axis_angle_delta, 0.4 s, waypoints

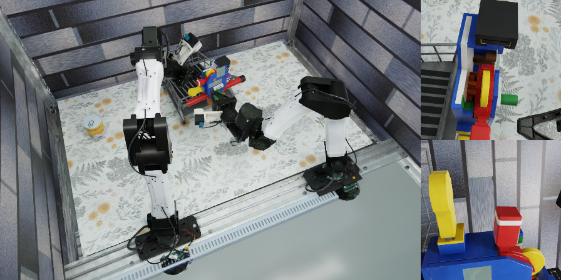R 335 15 216, 98 14 12, -12 -6 99, 0. L 371 62 288, 18 -79 -59, -96 -26 5, 12. Camera -344 303 955, 55 -22 -81, -38 -92 0

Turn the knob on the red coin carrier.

right position: 1.1 2.7 -0.3; rotation: -0.34 -0.39 0.86 2.7
left position: -3.2 5.2 -1.3; rotation: 0.38 0.44 0.81 20.0; gripper: 1.2
